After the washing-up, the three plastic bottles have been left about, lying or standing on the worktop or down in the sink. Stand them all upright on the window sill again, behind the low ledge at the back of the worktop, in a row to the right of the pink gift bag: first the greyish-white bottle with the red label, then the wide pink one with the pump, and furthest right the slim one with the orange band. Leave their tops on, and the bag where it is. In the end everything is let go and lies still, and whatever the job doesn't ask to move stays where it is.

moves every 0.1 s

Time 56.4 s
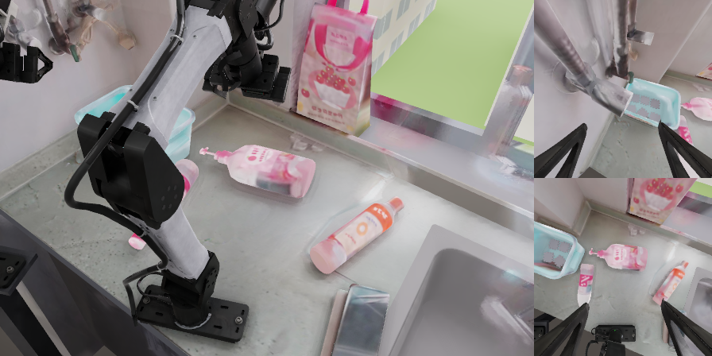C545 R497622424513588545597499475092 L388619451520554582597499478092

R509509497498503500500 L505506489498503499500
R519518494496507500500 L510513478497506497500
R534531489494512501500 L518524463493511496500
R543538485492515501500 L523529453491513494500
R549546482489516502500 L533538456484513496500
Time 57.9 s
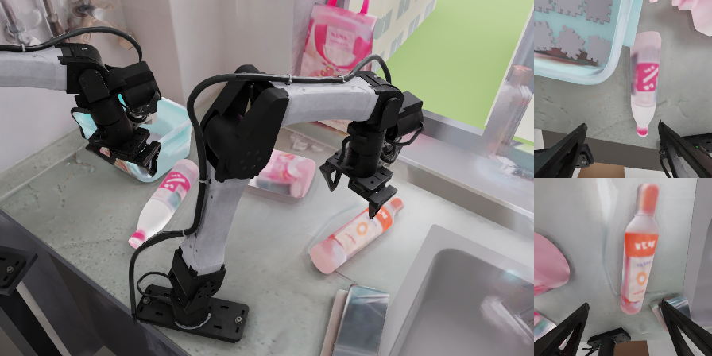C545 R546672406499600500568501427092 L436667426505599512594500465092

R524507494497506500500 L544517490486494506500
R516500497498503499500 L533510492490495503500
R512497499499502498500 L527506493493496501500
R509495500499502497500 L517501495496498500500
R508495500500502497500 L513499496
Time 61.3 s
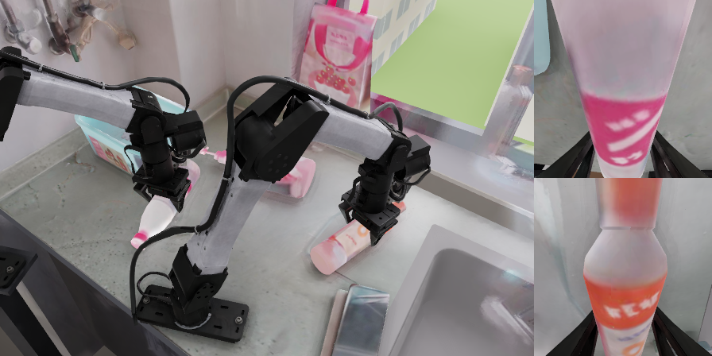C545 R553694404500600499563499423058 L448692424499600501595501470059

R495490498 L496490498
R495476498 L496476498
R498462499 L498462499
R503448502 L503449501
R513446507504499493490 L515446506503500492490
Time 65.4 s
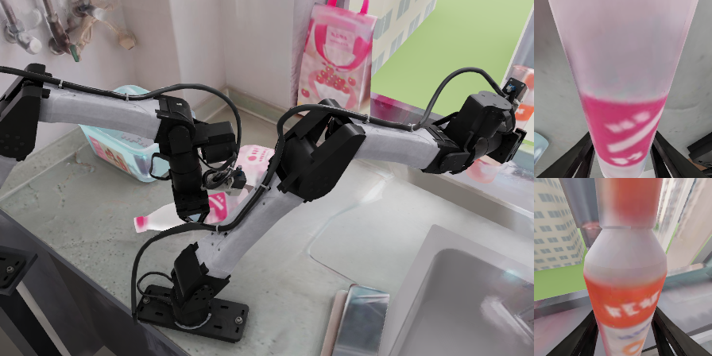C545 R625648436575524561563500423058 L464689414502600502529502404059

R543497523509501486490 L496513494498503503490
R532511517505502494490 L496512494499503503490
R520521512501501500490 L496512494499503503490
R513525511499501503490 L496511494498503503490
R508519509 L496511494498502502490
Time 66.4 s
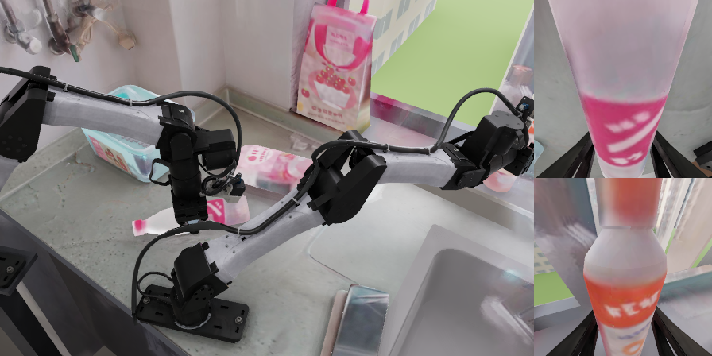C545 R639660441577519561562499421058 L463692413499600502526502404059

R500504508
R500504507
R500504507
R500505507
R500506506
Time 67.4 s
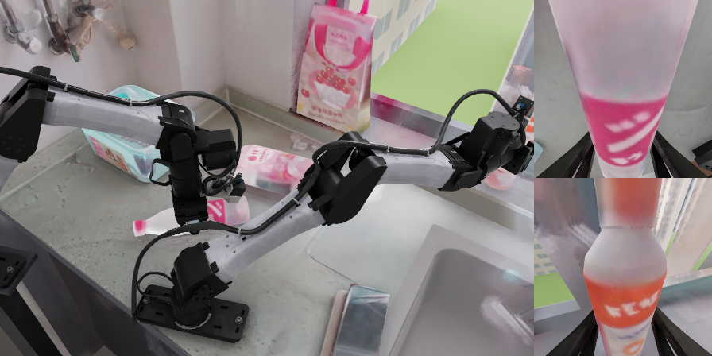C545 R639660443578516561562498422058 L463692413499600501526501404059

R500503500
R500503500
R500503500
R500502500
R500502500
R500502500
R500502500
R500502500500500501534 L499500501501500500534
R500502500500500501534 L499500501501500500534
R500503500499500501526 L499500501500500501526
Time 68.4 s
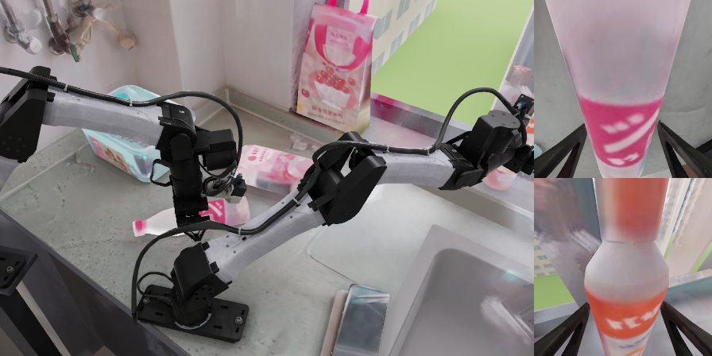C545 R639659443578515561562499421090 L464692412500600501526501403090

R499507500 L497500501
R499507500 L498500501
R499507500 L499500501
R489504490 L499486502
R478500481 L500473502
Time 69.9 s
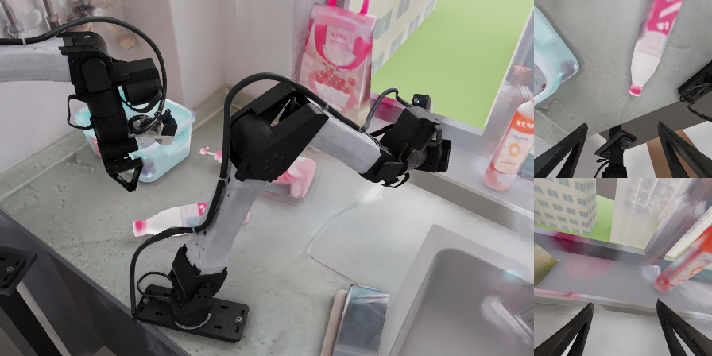C545 R586665441557543569582472450080 L431658416502600498547497412090

R417492506476471484500 L441475520502482495500
R416494506477469485500 L444478523504483496500
R416496508479465487500 L453483525505486497500
R416497509479463489500 L460487525506489498500
R417497512481460491500 L470492521506493500500
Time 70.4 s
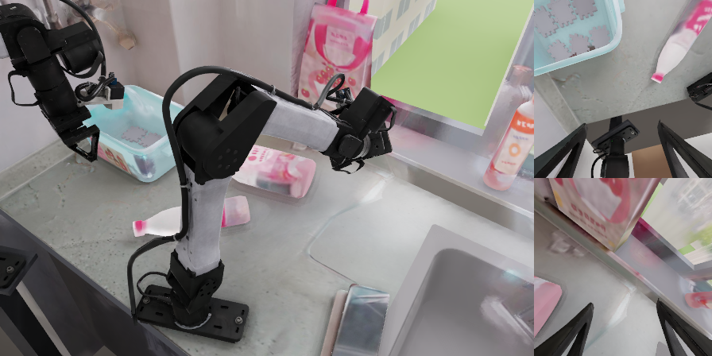C545 R552668445529565570591460499080 L412649425510599504564497424090

R417497514483458493500 L476495516505496501500
R421494516485457496500 L484499510504498502500
R427487519488457497500 L488500506503499502500
R431485521491457500500 L491501504502499502500
R432493520491458503500 L493500504
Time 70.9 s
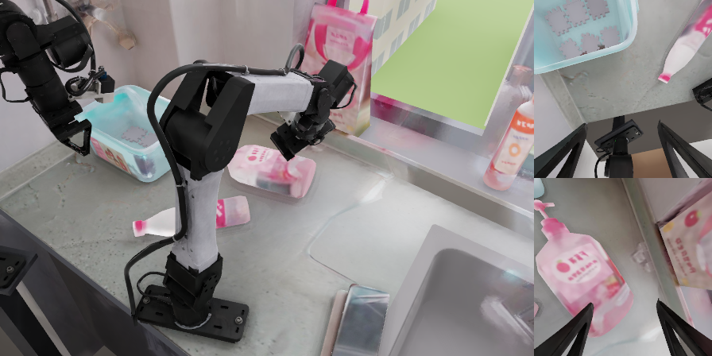C545 R521669450493582556581472552080 L408648427510599506566498425090

R433502515490459507500 L493500504
R435504511491461508500 L493500504
R446501508494466508500 L494500503
R454499505497471507500 L496500502
R467498503499479506500 L498501501
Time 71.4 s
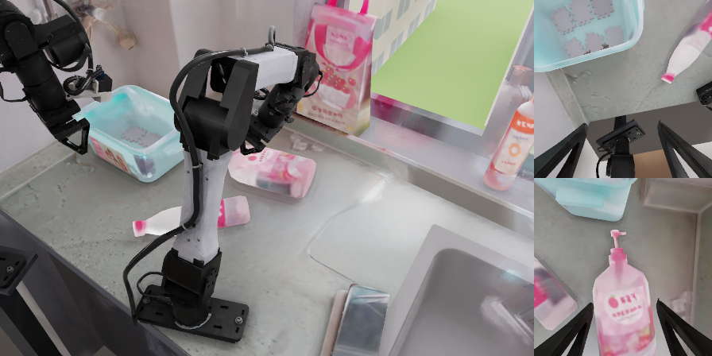C545 R495671454461588528549495587080 L407648428509599508567500426090

R475498502500484505500
R486498502502490504500
R493498502503494503500
R496497501503497503500
R496497500502498503500
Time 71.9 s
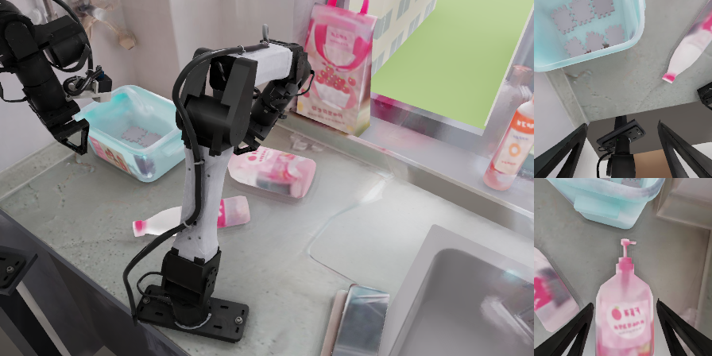C545 R490672455456587521538497592080 L407649428508599508567500426090

R496497500502498503500
R497497500
R499498500
hold
hold
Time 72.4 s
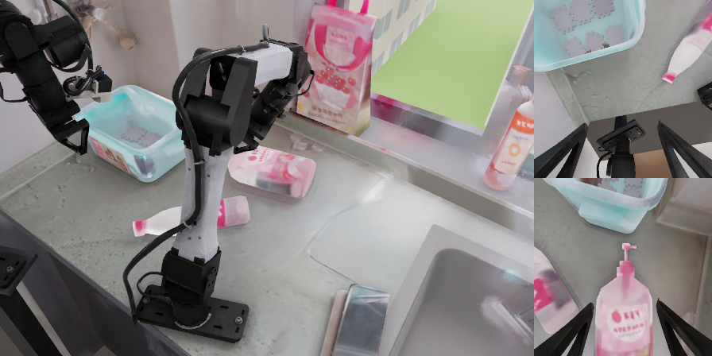C545 R489671455453586522536496593080 L407649428508599508567500426090

hold
hold
R495512506495501501500
R490523512491501503500
R482537514489501503500
R475544512489502503500
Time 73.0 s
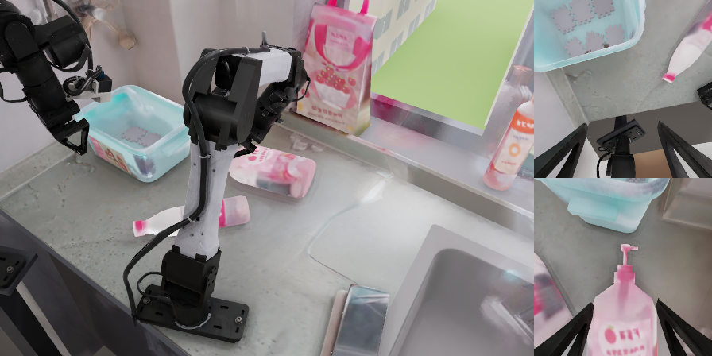C545 R486679458450585515535504594080 L407649428508599508567500426090

R476539509493503501500
R478535503495503501500
R482529496494503501500
R486527494494503500500
R492521493494503500500
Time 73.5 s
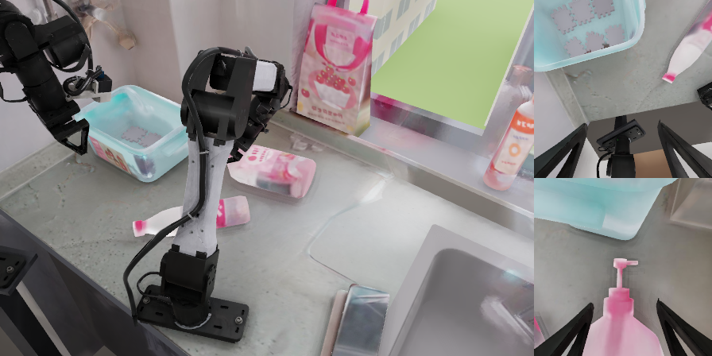C545 R478688462449585515536505593080 L407649428508599508567500426090

R496517492495502499500
R499514492495502499500
R499514492495501499500
R499513492496501498460
R499513492496501498460
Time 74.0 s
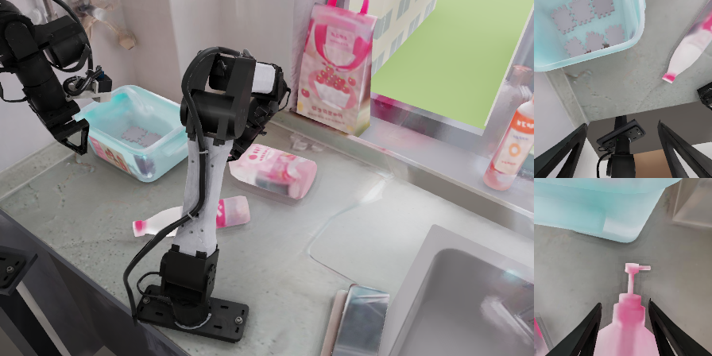C545 R477688462447584514537508592058 L407649428508599508567500426090

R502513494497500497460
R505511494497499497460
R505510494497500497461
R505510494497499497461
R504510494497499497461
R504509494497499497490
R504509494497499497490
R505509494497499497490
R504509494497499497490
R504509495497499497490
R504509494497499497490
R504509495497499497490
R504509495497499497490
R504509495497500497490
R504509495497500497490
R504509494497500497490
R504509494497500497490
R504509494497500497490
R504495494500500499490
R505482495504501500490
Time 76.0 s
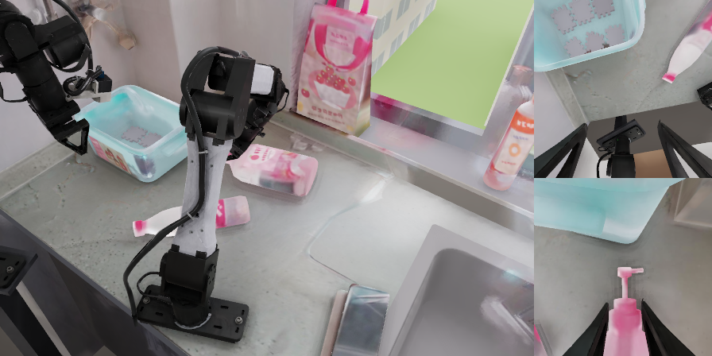C545 R476689462447584514538508592039 L407649428508599508567500426090

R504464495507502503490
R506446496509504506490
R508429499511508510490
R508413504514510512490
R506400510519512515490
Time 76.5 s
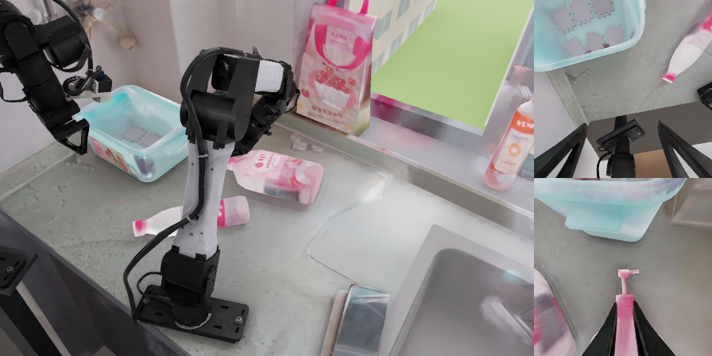C545 R480680457443581517541510590009 L407649428508599508567500426090

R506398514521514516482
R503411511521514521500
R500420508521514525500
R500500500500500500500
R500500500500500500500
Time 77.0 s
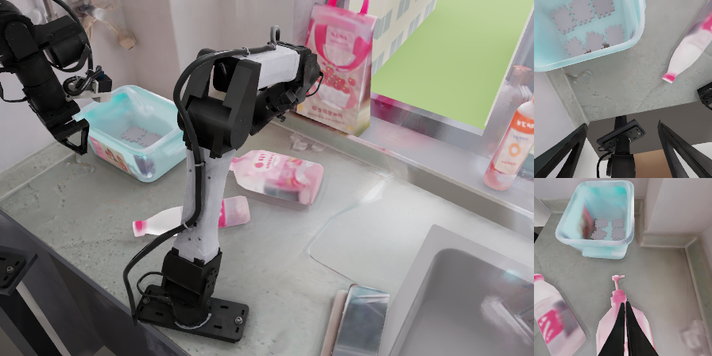C545 R485665458438571534553505585000 L407649428508599508567500426090

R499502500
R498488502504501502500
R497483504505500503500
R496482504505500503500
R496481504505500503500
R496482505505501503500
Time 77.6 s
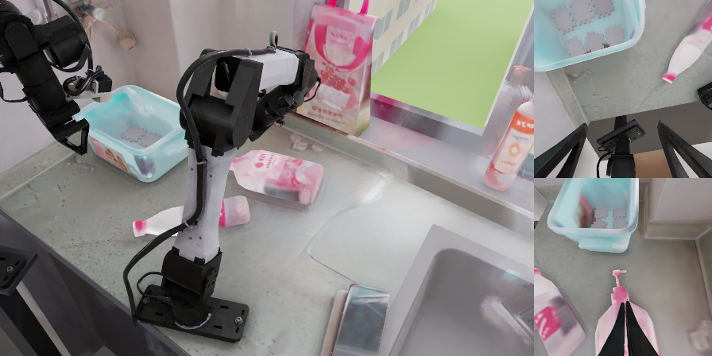C545 R485668458439573531552507585000 L407649428508599508567500426090

R496482504503499498540
R497483503499497492540
R500485502494493482540
R501490502491490474540
R505497501489489470531
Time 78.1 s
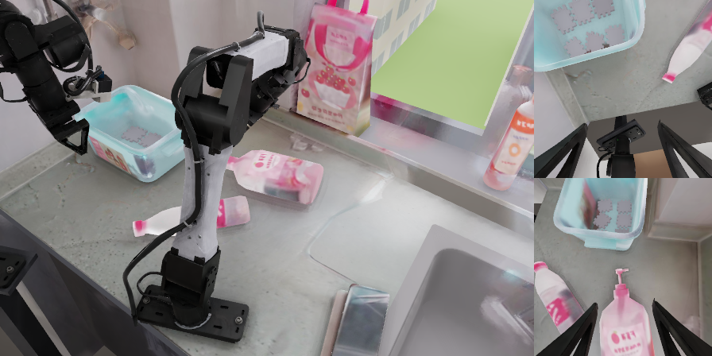C545 R484663458449583522546505589074 L407649428508599508567500426090

R510504499487490468511
R513507498488492471500
R513505498490494473500
R512502498492496479500
R510500498494498484500
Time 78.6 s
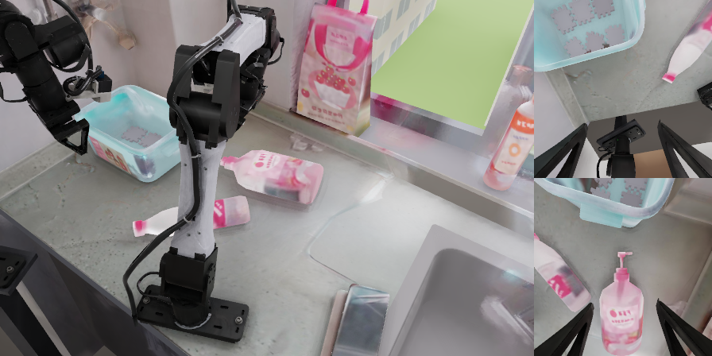C545 R485663457475597506535504593079 L407649428508599508567500426090

R508501500496500489500
R505501501497501493500
R503501501498501496500
R501500501498501498500
hold
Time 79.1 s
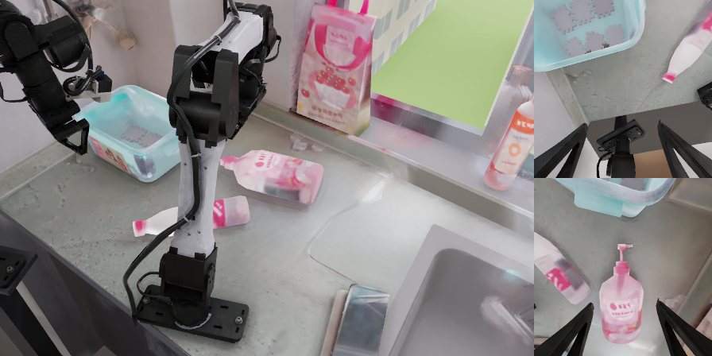C545 R487663456481598503535504594079 L407649428508599508567500426090

R499500502
hold
hold
hold
hold
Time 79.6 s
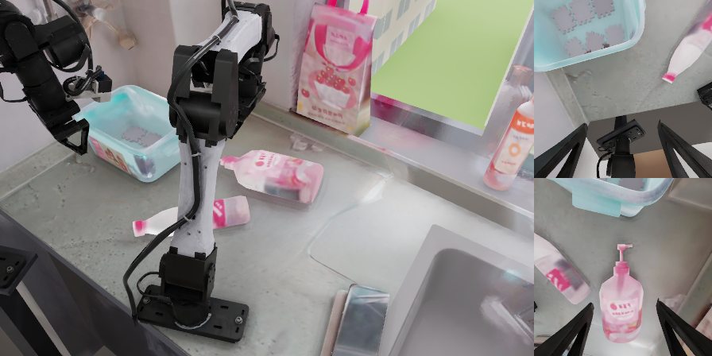C545 R487663457482598502536504593079 L407649428508599508567500426090

R499512499499500499500
R498524498
R496541495496499499500
R495548491494499499500
R494549491495499499500
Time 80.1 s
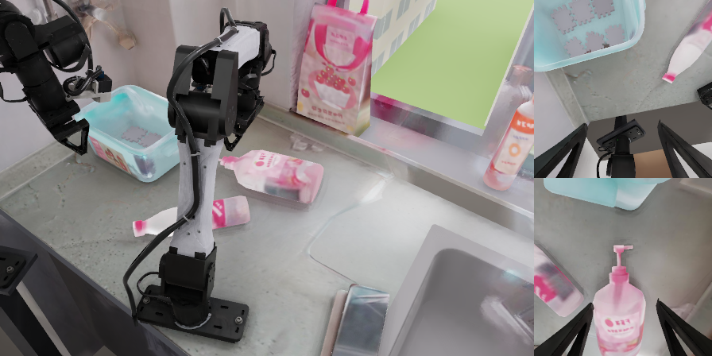C545 R486675458484599501535505593079 L407649428508599508567500426090

R493550490496499499500
R493544490496500500500
R494537490496500500500
R495528491497500500500
R496523492
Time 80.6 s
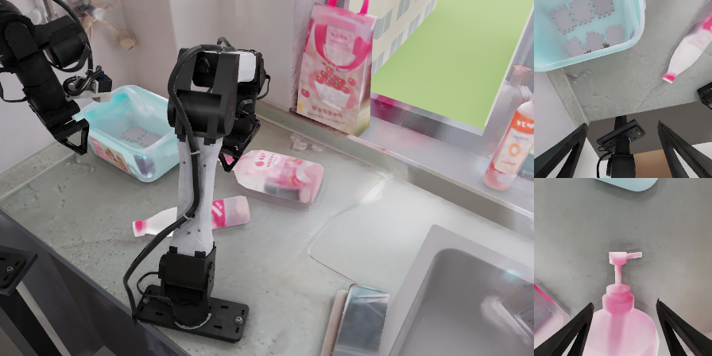C545 R484689457485599500535506594079 L407649428508599508567500426090

R497516492
R498511493
R498508493
R498507494
R498507494
R498507494
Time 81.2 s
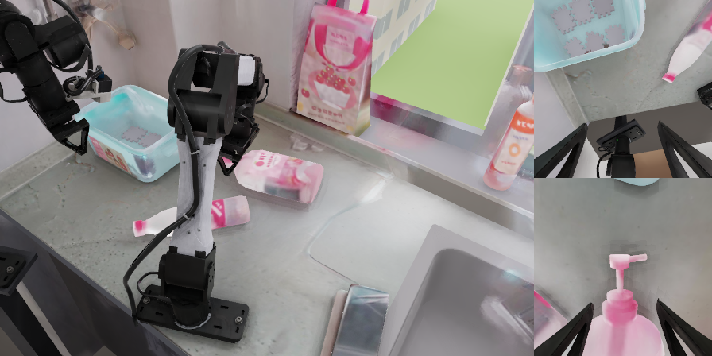C545 R484691456485599499535506594079 L407649428508599508567500426090

R499506495
R499503497
hold
hold
hold
hold
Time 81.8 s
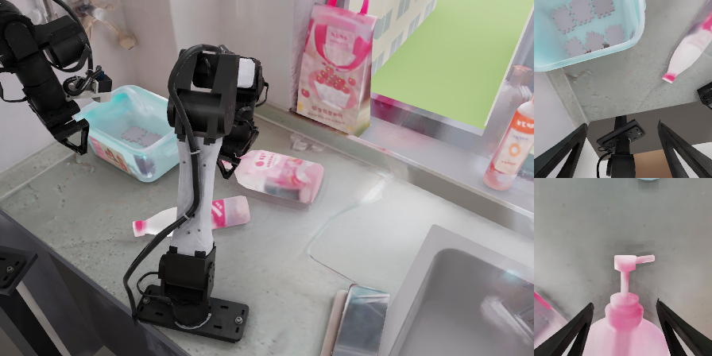C545 R483692455484599498535508593079 L407649428508599508567500426090

R500500500500500500460
R500500500500500500460
R501500500500500500460
R503499500500500499460
R503499500500499499461
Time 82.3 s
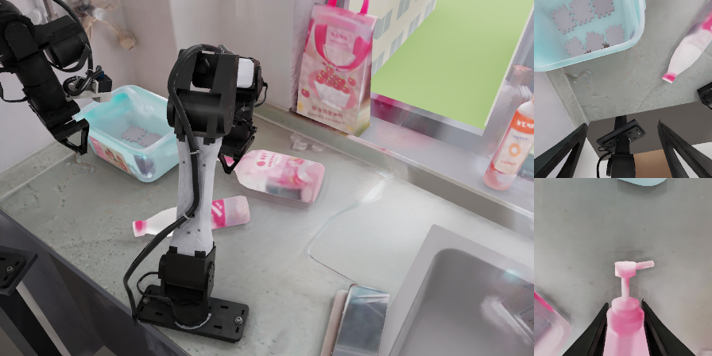C545 R482692455483599498536508593040 L407649428508599508567500426090

R503499500500499499461
R503499500500499499461
R503499500
R503499500
R503499500
R503499501
R503499501
R503499501
R503499502
R503499502
R502499502
R502499502
R502499502
R501499502
R501499502
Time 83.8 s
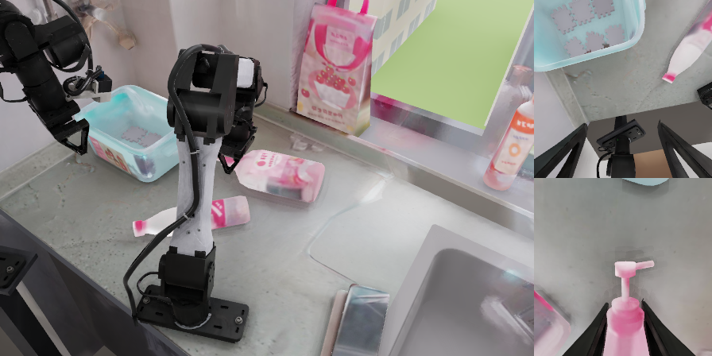C545 R482692455483599497534508594040 L407649428508599508567500426090

R502485503505501505490
R503472504509503509490
R505456509514505515490
R508442512517507520490
R510433516519510523490
